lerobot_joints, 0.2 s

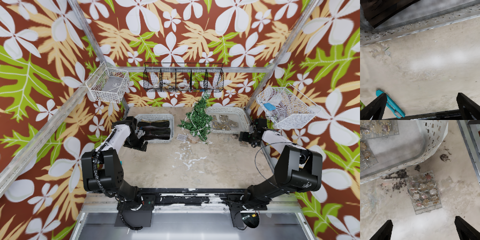R joints -16 96 61 -33 2 3, 357 -410 69, 34 -13 -93, -34 -94 1, 85. L joints 7 94 70 -66 0 20, 285 338 98, -1 1 -100, -25 -97 0, 90. Camera -47 67 800, 63 0 -78, 0 -100 0
{"right_j1.pos": -16.4, "right_j2.pos": 95.6, "right_j3.pos": 61.1, "right_j4.pos": -33.3, "right_j5.pos": 1.8, "right_j6.pos": 3.5, "right_grip.pos": 94, "left_j1.pos": 7.2, "left_j2.pos": 94.3, "left_j3.pos": 69.7, "left_j4.pos": -65.5, "left_j5.pos": 0.0, "left_j6.pos": 19.7, "left_grip.pos": 99}

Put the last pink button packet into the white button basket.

{"right_j1.pos": -16.7, "right_j2.pos": 92.5, "right_j3.pos": 57.8, "right_j4.pos": -31.7, "right_j5.pos": 1.4, "right_j6.pos": 3.7, "right_grip.pos": 94, "left_j1.pos": 7.2, "left_j2.pos": 94.3, "left_j3.pos": 69.7, "left_j4.pos": -65.5, "left_j5.pos": 0.0, "left_j6.pos": 19.7, "left_grip.pos": 100}
